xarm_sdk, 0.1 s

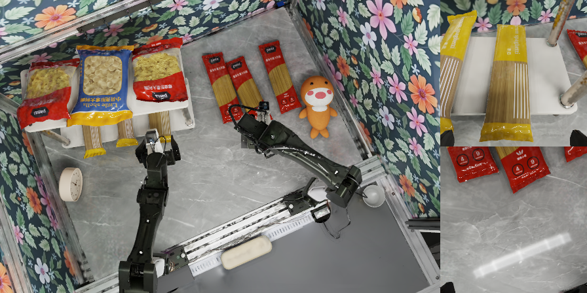R 251 -193 218, 22 -9 -97, -42 -91 -1, 94. L 387 127 193, 81 -25 -53, -28 -96 3, 95. Camera 51 44 1524, 17 -7 -98, -41 -91 0
right.set_servo_cartesian([250.6, -192.9, 218.3, -179.7, -13.7, -24.8])
right.set_gripper_position(846)
left.set_servo_cartesian([386.7, 126.5, 192.9, 176.7, -58.2, -13.2])
left.set_gripper_position(849)

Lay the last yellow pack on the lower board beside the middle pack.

right.set_servo_cartesian([250.7, -192.9, 218.2, -179.7, -13.8, -24.8])
right.set_gripper_position(850)
left.set_servo_cartesian([319.1, 153.1, 153.9, 180.4, -48.8, -15.3])
